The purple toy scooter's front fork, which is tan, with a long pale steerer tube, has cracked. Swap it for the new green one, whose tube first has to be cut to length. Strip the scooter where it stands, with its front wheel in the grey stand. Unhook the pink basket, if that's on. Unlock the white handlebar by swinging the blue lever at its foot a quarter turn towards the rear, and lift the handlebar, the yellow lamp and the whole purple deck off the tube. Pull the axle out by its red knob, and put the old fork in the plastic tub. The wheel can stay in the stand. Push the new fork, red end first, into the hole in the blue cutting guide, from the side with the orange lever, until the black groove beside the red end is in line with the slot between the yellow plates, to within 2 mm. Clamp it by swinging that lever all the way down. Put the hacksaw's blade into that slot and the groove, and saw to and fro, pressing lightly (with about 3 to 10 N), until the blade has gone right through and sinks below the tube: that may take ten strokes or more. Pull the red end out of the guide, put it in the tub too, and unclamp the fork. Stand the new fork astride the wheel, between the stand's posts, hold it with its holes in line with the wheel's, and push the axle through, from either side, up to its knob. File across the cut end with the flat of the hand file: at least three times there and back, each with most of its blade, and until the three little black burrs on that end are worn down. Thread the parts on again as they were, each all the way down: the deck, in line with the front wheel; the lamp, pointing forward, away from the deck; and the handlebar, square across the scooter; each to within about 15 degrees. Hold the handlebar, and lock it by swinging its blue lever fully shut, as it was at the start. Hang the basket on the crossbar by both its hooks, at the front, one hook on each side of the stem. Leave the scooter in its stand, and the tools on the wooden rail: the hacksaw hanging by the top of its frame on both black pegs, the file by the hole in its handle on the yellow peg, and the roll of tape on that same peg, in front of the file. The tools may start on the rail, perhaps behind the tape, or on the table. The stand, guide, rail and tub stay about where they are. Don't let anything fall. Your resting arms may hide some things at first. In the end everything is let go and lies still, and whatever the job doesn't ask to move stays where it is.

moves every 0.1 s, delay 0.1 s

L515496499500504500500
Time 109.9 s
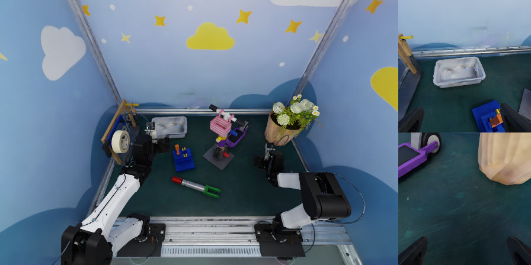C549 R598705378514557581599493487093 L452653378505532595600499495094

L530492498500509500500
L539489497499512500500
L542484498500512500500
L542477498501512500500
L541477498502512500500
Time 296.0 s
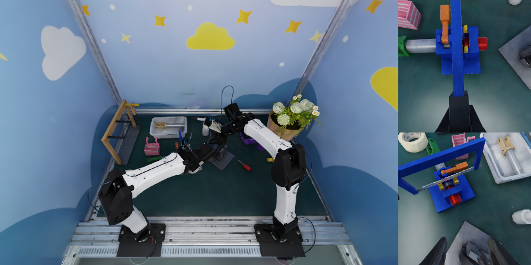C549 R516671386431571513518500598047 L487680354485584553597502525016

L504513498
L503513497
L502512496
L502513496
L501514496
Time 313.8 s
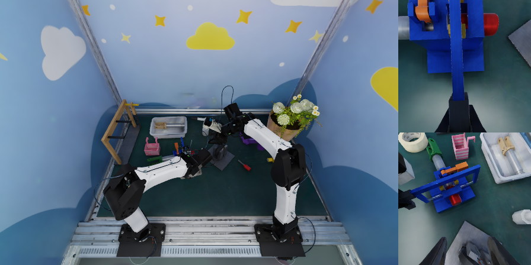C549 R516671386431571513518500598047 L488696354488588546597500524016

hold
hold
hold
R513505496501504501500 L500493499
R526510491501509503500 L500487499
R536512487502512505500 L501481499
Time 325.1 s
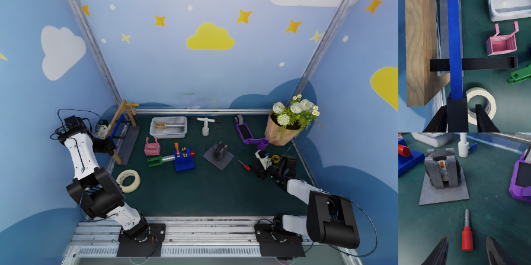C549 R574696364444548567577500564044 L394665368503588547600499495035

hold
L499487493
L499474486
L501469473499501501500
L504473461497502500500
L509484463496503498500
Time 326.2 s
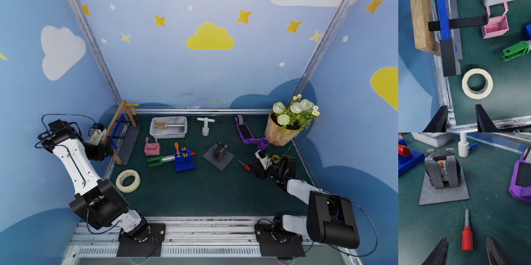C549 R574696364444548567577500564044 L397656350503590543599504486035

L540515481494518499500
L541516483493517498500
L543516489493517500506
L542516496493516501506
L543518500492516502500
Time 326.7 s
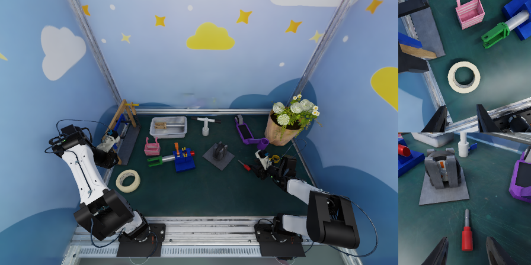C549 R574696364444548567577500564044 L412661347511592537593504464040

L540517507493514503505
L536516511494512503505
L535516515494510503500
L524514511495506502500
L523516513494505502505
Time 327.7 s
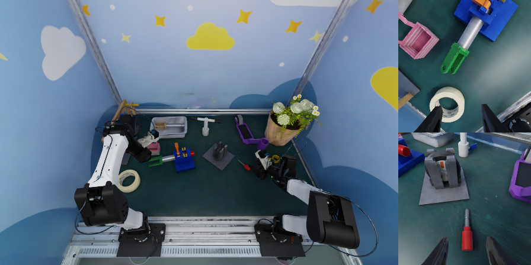C549 R574696364444548567577500564044 L440671359514597522574504433049

L529508525498507504500
L524508519498506503500
L523509517497505503507
L525509517497506504507
L531510521497507505500
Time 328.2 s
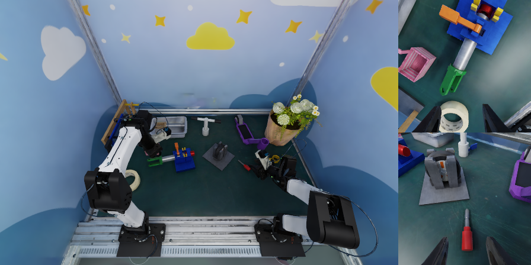C549 R574696364444548567577500564044 L451674368513597519565506424055

L526510516497506504500
L525511514497506504500
L527511513497507505500
L532512516497509505500
L527512510496507504500
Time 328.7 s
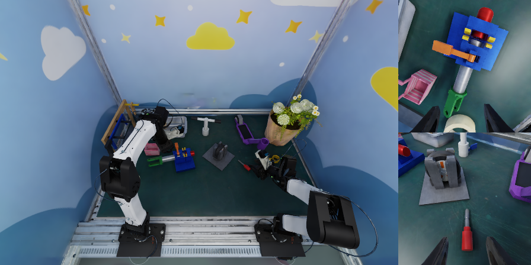C549 R574696364444548567577500564044 L467678377511598516552508415055

L527513507496507505500
L529513505496508506500
L534514507496510507500
L527514502496509506500
L526516499495509506500
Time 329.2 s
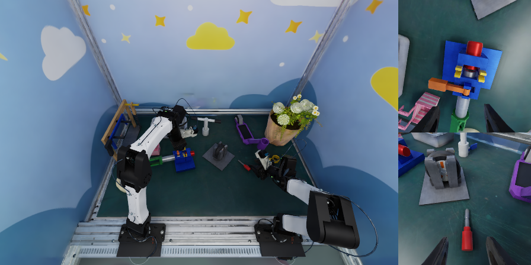C549 R574696364444548567577500564044 L481682381509599514539510409055

L524514498495509507500
L525513500496509507500
L523514498496509507500
L516514494495507506500
L507514495496504505500
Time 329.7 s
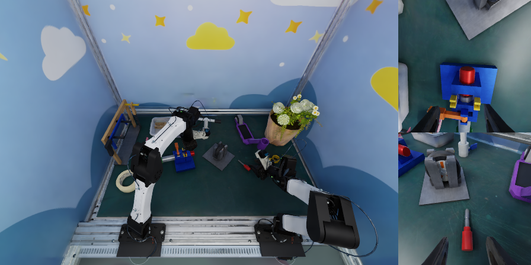C549 R574696364444548567577500564044 L492685383506599514529511405055

L502515496496503505500
L500516497496502505500
L500517497496502505500
L500517498496501504500
L502514499497502503500
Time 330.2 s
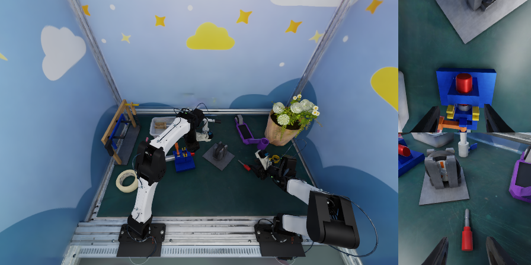C549 R574696364444548567577500564044 L493689383504599511526510404055

L503514499498502503500
L502513499498502503500
L501511498498501503500
L499510497497501503500
L498510496497500503500
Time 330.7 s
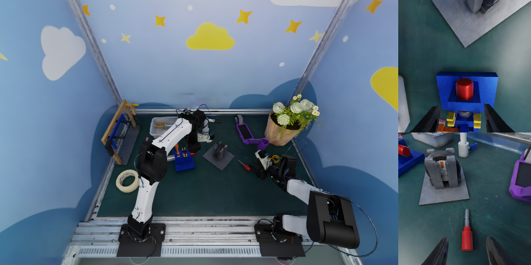C549 R574696364444548567577500564044 L495690383504599512525511404055

L497509496497500503500
L497509496497500503500
L498508496497500502500
L498507496497500502500
L498504497
L498501497
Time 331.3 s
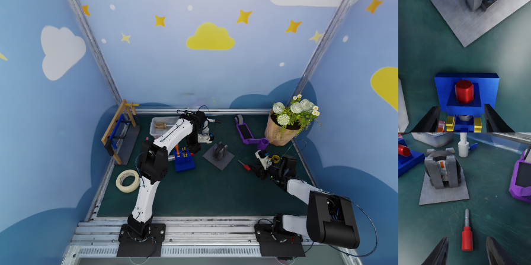C549 R574696364444548567577500564044 L495692383502599511524510404055

L499500498
L499500498
hold
hold
hold
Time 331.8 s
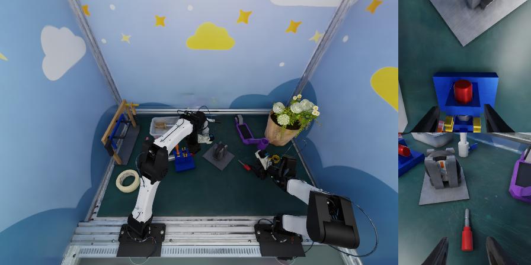C549 R574696364444548567577500564044 L494693383502600510524509403055

L500504500
L501509500
L501513501
L502515502
L503514505
L503515505501501500500
L503515505
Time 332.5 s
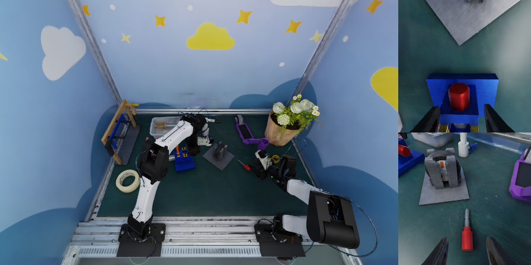C549 R574696364444548567577500564044 L494697382501600508524508403055

L503515505
L503514504
L503512504
L503512504
L502512504
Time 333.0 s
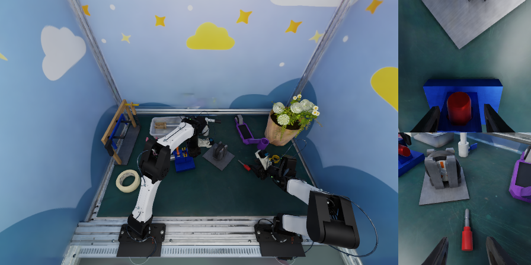C549 R574696364444548567577500564044 L494701382500600508524508403055

L502510503
L501507503
L501505503
L501504503
L501504502
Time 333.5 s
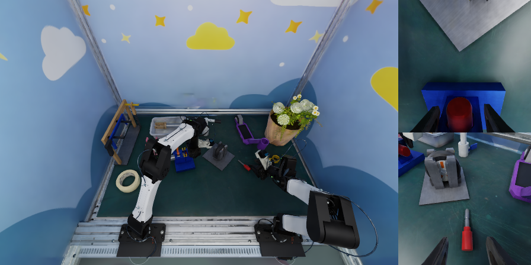C549 R574696364444548567577500564044 L495703383501600508524508403055

L501504502
L500503501
L500502501
hold
hold
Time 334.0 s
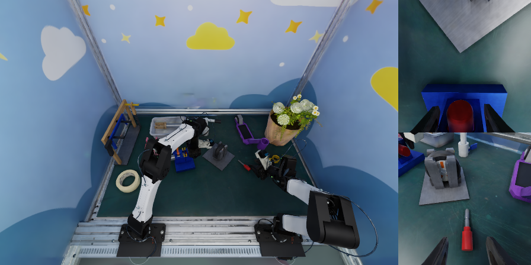C549 R574696364444548567577500564044 L495704383501600509523508403055

hold
L500500500500500500495
L500500500500500500495
L500500500500500500495
L500500500500500500495
L500500500500500500495
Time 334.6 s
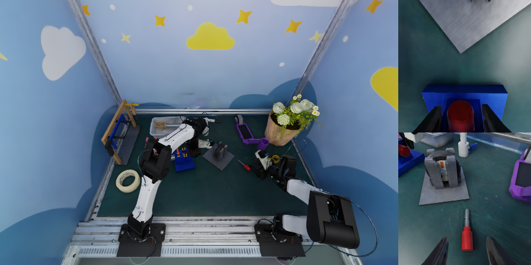C549 R574696364444548567577500564044 L495704383501600509523508403048

L500500500500500500495
L500500500500500500495
L500500500500500500495
L500500500500500500495
L500500500500500500495
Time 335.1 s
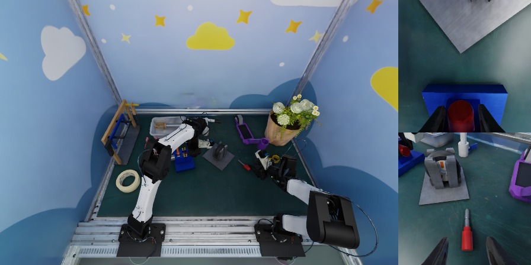C549 R574696364444548567577500564044 L495704383501600509523508403039

L500500500500500500495
L500500500500500500495
L500500500500500500495
L500500500500500500495
L500500500500500500495
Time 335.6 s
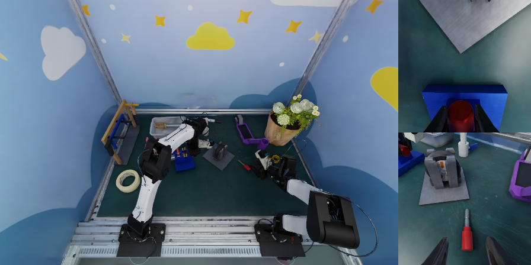C549 R574696364444548567577500564044 L495704383501600509523509403031

L500500500500500500495
L500500500500500500495
L500500500500500500495
L500500500500500500508
hold
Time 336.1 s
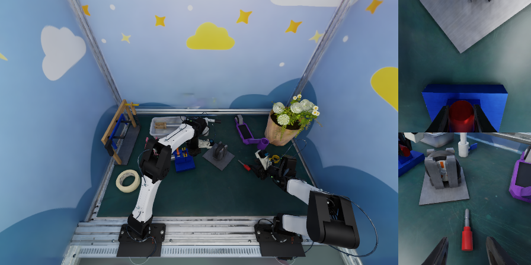C549 R574696364444548567577500564044 L495704383501600509523509403031

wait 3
L504500501
L509499502
L513499503
L517499505
L521498505
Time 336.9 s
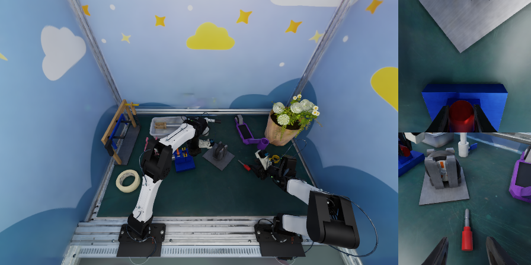C549 R574696364444548567577500564043 L495704383498600507523508403031

L523498506502500497500
L526498507503500495500
L528497508503500494500
L531497508503500492500
L533497509504500492500
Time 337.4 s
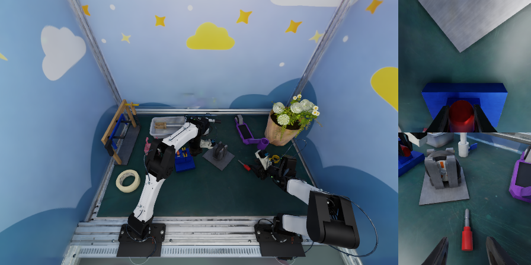C549 R574696364444548567577500564043 L497704384494600506523508403031

L527497507503500492500
L519496505502499493500
L511496503501499494500
L509495503501499495500
L507495502501498496500
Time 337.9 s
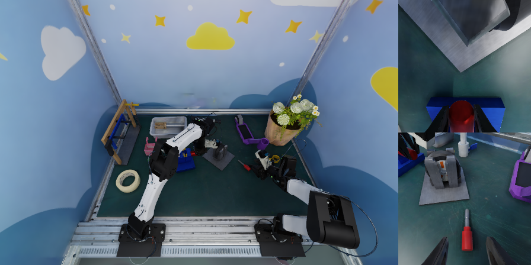C549 R574696364444548567577500564043 L503704385498600509521509403031

L506495502500498497500
L505495502500499497500
L504495502
L502497500
L500498499
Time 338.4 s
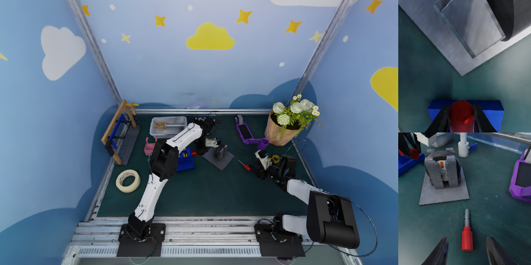C549 R574696364444548567577500564043 L505704385501600509522509403031

L500498500
L499498500
L499498500
hold
hold
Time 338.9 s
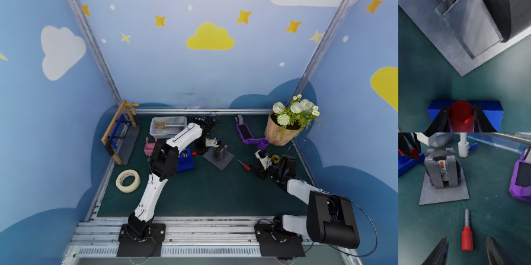C549 R574696364444548567577500564043 L505703385501600509522509403031

L500489499
L500480498
L501472497
L500472495
L498472492499498501500
L496473491498497501500
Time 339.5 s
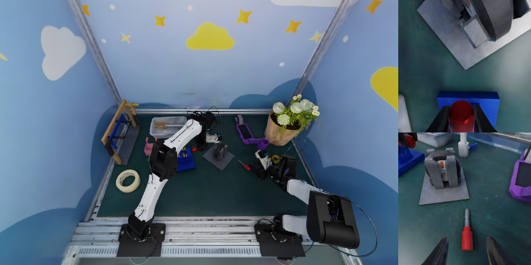C549 R574696364444548567577500564043 L505691386504599513524511403031

L492476494499491498500
L489478498500485495500
L486479502501480493500
L484471506504476491500
L483461506506475489500
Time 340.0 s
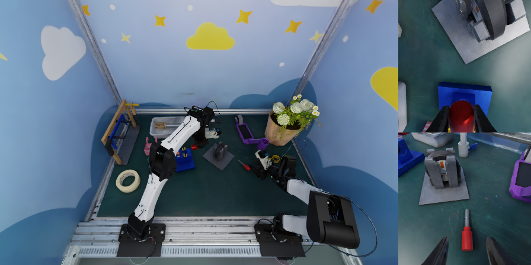C549 R574696364444548567577500564043 L503686387506599512539509408031

L485455505508474488500
L488453503508475487500
L489454503508475487500
L489458505508474487500
L488459506508474487500
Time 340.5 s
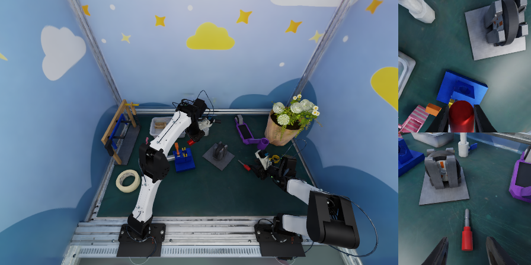C549 R574696364444548567577500564043 L498672388513597522566508425031

L487462510509474487500
L486463514509474487500
L483470521510474487500
L480476527510474487500
L478484535511476487500
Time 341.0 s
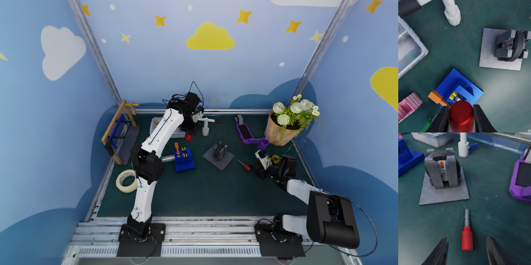C549 R574696364444548567577500564043 L491664394516593532588502453031

L477492539511477488500
L480496537510481490500
L482501538510484491500
L484504540511487491500
L483512542509487492500
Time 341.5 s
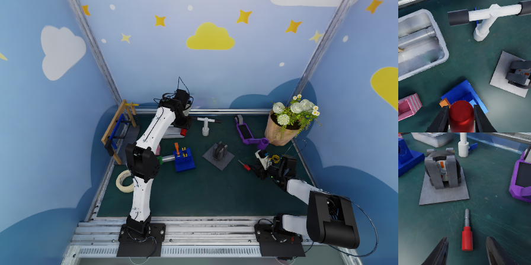C549 R574696364444548567577500564043 L482666405516590541596495472031

L488509534508490494500
L489512536508491495500
L489520537506492495500
L485527541505492495500
L486524534504493497500
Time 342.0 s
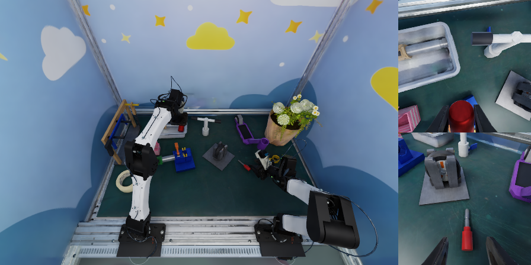C549 R574696364444548567577500564043 L477672416516587547598490484031

L486522535505493497500
L488518536507494497500
L486519542508493496500
L488514536507494497500
L486515537507495497500
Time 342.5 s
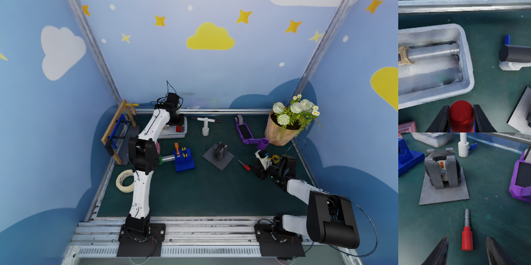C549 R574696364444548567577500564043 L470683426515587548599488492031

L487515537508495497500
L486518541508495497500
L489514533507496498500
L491520528506497498500
L494522522506498499500
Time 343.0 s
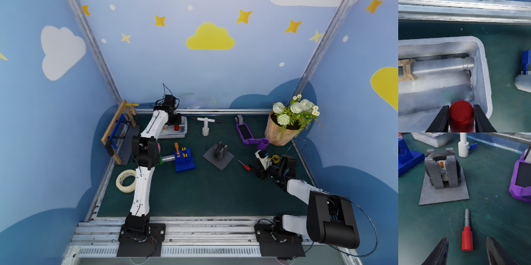C549 R574696364444548567577500564043 L466692436514585550599485497031

L496520521507499499500
L496525516505499499500
L496528512504499500500
L497526510503499500500
L498521510504499500500
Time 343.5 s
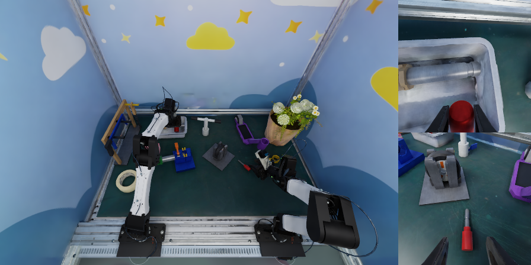C549 R574696364444548567577500564043 L465700438514585551599485497031

L498516511505499500500
L497512510504499500500
L497511509504499500500
L497511509504499500500
L497514508504499500500
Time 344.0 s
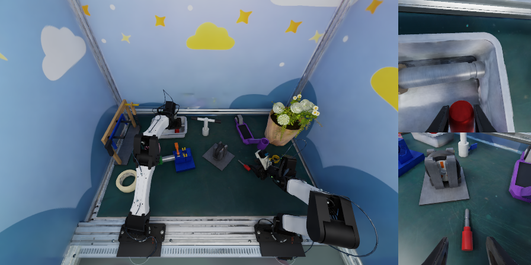C549 R574696364444548567577500564043 L465703439515584553599485497031

L497515507503499500500
L497512507
L497508508503500500500
L497507507503500500500
L497507506
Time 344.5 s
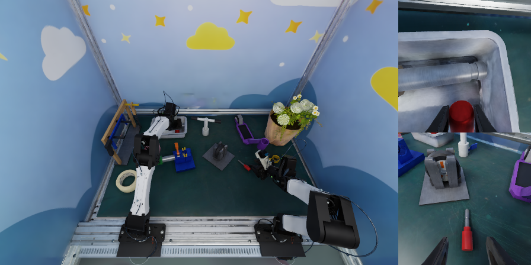C549 R574696364444548567577500564043 L466705439515584553599484497031

L497507506
L496507506
L496507505
L497505503
L499503502
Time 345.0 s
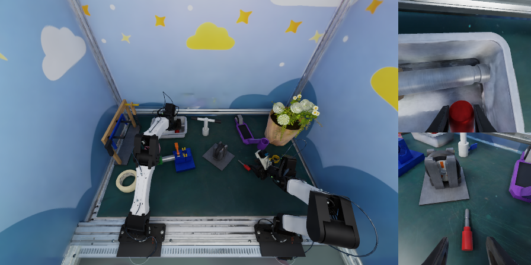C549 R574696364444548567577500564043 L464707440515583554599484498031

hold
L501498501
hold
hold
hold
L501499499500500500514
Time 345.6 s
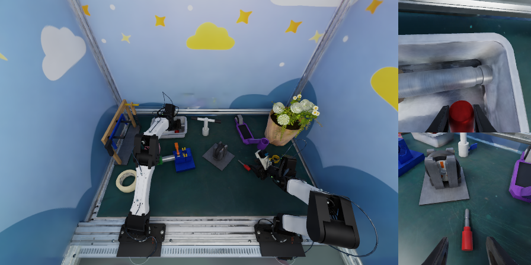C549 R574696364444548567577500564043 L464707440515582555599484497031

L501499499500500500508
hold
hold
hold
hold
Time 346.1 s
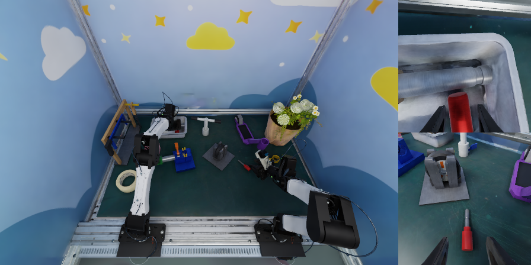C549 R574696364444548567577500564043 L464707440515582555599484497039

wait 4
L499498500
L499498501
L500498501
L500497501
L500497501
L500498501
L500498501
L500497501
L500497501
L500497501
L500484501
L500470500
L500457500
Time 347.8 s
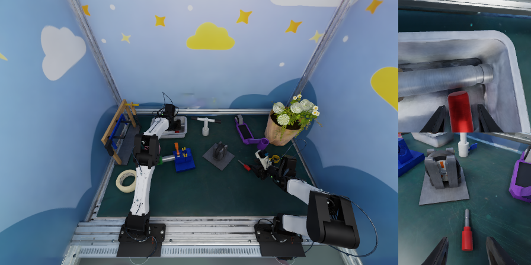C549 R574696364444548567577500564043 L465703441515582555599484497039

L500452499
L500456488497498501500
L501465477494497502500
L501483461490496503500
L503486451490494504500
